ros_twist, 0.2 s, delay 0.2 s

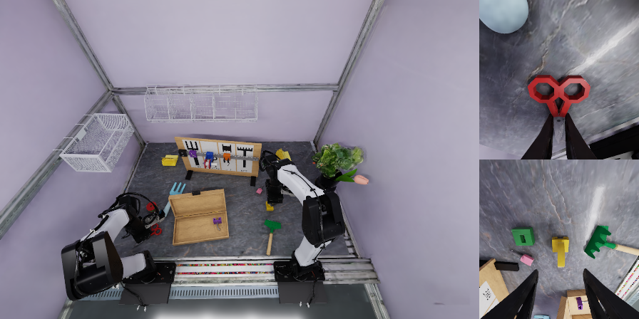R 287 -217 94, 0 1 -100, -100 1 0, 62. L 149 365 13, -1 1 -100, -71 -70 -1, 16. Camera -120 -66 886, 63 0 -77, -1 -100 -1

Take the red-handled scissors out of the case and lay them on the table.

right_twist: {linear: {x: 0.000, y: 0.000, z: 0.000}, angular: {x: 0.00, y: 0.00, z: 0.00}}
right_gripper: {position: 0.062}
left_twist: {linear: {x: 0.000, y: 0.001, z: 0.002}, angular: {x: 0.00, y: 0.00, z: 0.00}}
left_gripper: {position: 0.009}
